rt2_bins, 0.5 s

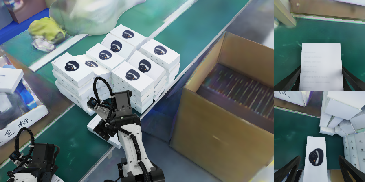R 219 -326 101, 70 -9 -71, 9 -97 21, 94. L 284 -27 27, 55 1 -83, 8 -100 5, 79. Camera -203 -6 912, 40 -48 -78, -77 -63 -1

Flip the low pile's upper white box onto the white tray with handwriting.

0 126 127 117 129 141 131 1 128 129 123 130 130 128 71
